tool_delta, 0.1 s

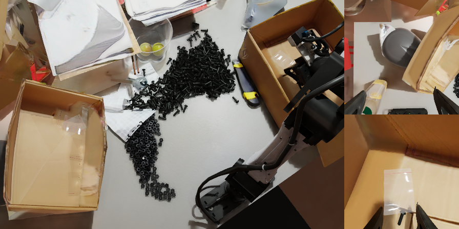R 341 872 464, -39 79 48, 77 -1 64, 42. L -399 629 77, -22 90 37, 84 -2 54, 92. Camera 932, 0 94 34, 100 0 0

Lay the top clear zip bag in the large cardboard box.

R495496510502503502496 L500500500500500500501
